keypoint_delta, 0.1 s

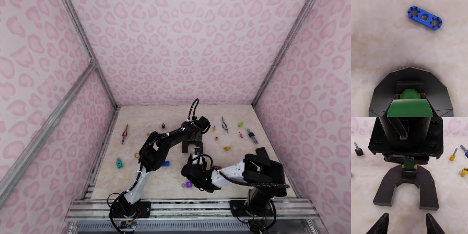R 105 796 391, -1 36 93, 100 0 1, 46. L 105 813 538, 4 87 48, 100 0 -9, 27. Camera 872, -1 75 66, 100 1 0

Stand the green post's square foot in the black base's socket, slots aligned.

R500500500504500500495500500 L499501501510501497487500499
